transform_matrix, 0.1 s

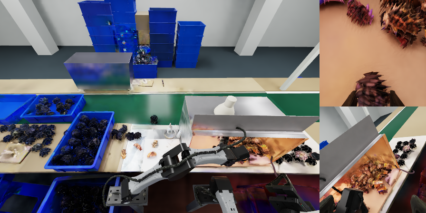R -55 -340 369, 71 -68 -17, -67 -59 -45, 93. L 209 -300 72, 59 -22 -77, -37 -93 -2, 42. Camera -129 73 805, 71 -2 -71, -2 -100 1
right matrix: -0.201 -0.674 0.710 -0.055 -0.434 -0.589 -0.682 -0.340 0.878 -0.446 -0.174 0.369; gripper: 0.093
left matrix: 0.715 -0.367 0.595 0.209 -0.295 -0.930 -0.220 -0.300 0.634 -0.018 -0.773 0.072; gripper: 0.042

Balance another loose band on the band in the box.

right matrix: -0.200 -0.676 0.710 -0.055 -0.434 -0.588 -0.682 -0.340 0.878 -0.444 -0.176 0.369
left matrix: 0.717 -0.371 0.590 0.208 -0.299 -0.928 -0.221 -0.300 0.630 -0.017 -0.776 0.064; gripper: 0.015
